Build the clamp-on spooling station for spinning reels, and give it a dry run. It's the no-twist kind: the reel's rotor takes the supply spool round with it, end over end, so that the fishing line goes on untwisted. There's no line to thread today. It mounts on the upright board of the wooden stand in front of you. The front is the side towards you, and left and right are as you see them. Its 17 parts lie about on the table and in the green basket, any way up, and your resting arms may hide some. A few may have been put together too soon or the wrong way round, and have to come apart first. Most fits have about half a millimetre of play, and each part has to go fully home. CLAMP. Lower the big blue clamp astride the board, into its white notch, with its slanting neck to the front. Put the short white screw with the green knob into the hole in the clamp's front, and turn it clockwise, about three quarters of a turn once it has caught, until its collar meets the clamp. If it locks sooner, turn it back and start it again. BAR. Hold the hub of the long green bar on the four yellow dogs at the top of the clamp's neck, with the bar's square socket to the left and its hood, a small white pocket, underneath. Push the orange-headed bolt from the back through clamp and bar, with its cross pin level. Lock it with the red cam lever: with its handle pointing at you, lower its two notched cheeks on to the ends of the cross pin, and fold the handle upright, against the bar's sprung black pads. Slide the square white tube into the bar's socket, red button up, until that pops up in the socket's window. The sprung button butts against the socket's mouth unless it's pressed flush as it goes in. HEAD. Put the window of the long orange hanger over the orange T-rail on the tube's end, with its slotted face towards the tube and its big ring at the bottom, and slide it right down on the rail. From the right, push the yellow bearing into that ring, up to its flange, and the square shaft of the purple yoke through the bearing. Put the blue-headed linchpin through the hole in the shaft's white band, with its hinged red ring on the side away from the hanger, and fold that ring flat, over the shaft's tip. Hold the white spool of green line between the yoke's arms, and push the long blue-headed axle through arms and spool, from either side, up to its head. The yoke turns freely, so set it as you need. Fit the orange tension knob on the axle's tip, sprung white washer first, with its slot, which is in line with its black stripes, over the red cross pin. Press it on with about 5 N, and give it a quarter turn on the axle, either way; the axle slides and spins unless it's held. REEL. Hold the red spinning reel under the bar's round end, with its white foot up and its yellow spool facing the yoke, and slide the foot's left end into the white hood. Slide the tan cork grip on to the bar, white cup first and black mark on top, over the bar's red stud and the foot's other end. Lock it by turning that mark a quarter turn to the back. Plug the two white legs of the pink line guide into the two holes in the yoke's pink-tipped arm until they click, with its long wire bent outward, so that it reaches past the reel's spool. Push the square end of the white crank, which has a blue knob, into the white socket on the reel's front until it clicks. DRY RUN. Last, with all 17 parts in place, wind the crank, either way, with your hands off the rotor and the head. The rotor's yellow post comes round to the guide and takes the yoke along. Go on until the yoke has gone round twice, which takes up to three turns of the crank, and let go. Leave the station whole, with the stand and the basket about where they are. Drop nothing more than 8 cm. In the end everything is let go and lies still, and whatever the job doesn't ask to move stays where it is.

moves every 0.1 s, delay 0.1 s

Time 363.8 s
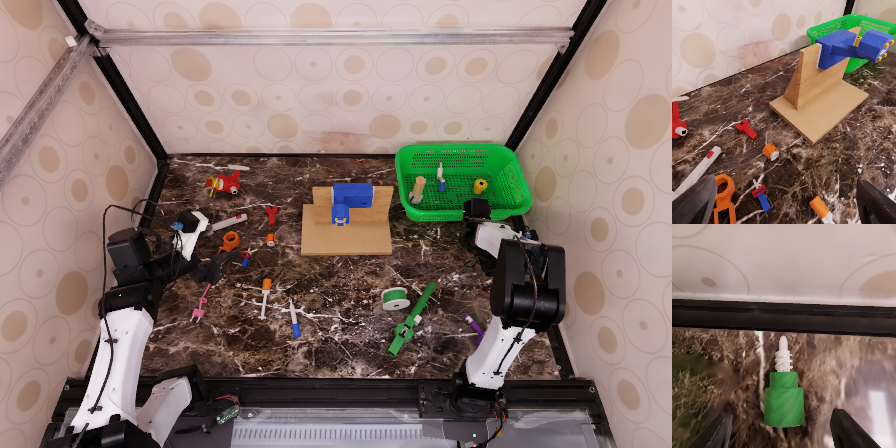C558 R613721362571570505505503400063 L432674350562537570575498434090

R502518499498498504500
R500516499498498504500
R501514500499498503500
R502512501499499502500
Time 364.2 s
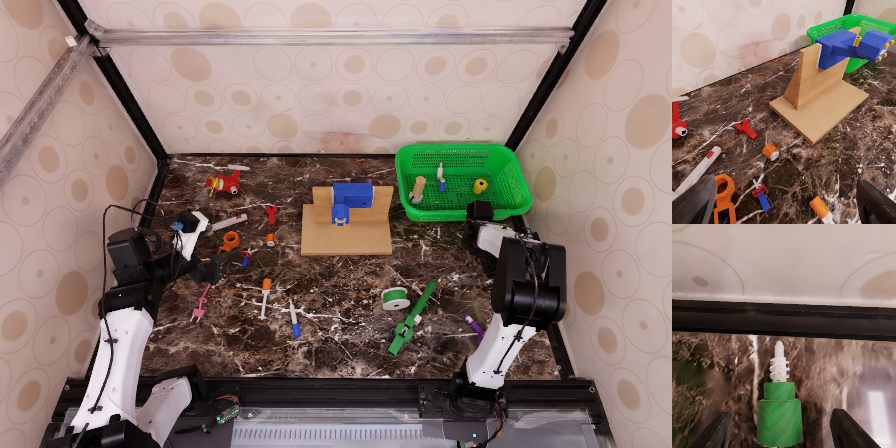C558 R615723361571570505505502400063 L432674350562537570575498434090

R504511502
R502510502
R500508503
R498507504
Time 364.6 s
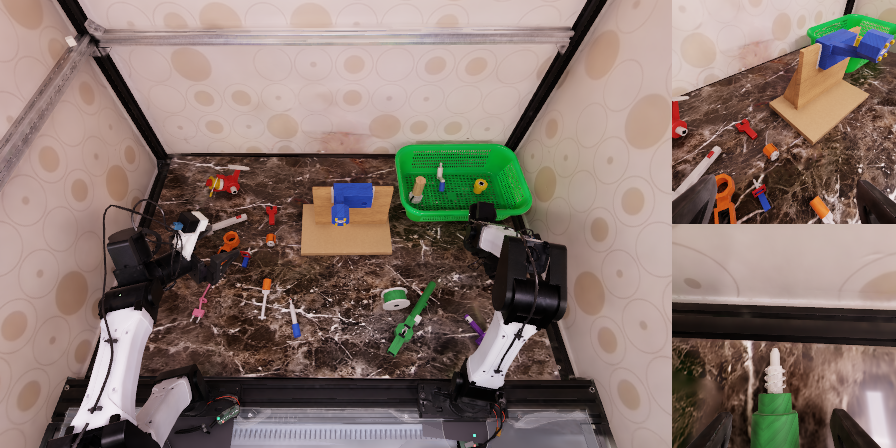C558 R616725361571570503504501400063 L432674350562537570575498434090

R497506504
R497507504
R497507504
R497506503
R498504503
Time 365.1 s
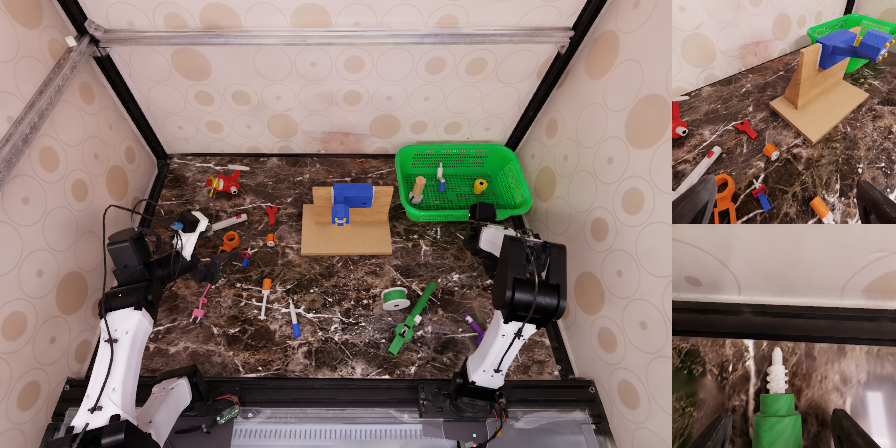C558 R616726361570571504504501400063 L432674350562537570575498434090

R498502502
hold
hold
hold
